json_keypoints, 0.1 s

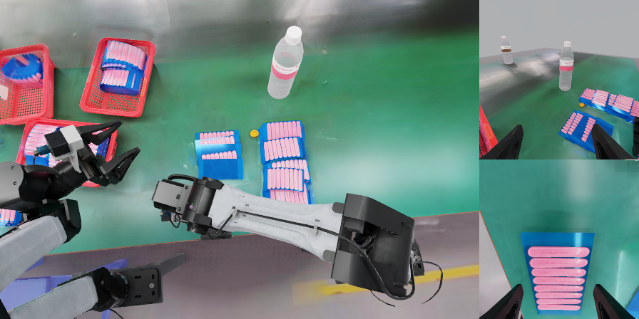R 147 59 22, -1 -1 -100, 100 -5 -1, 72. L 303 224 182, 52 -85 0, -85 -52 2, 71. Camera 101 12 700, 25 -2 -97, -10 -100 0
{"right": {"points": [147.9, 60.6, 141.6, 101.3, 61.5, 21.9, 193.1, 57.2, 21.4]}, "left": {"points": [240.0, 326.4, 182.3, 263.9, 200.3, 182.8, 341.8, 248.1, 180.8]}}

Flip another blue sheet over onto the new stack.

{"right": {"points": [146.2, 60.1, 146.5, 99.4, 61.5, 26.9, 191.0, 57.2, 26.1]}, "left": {"points": [240.0, 326.4, 182.3, 263.7, 200.1, 182.9, 342.0, 248.3, 180.6]}}
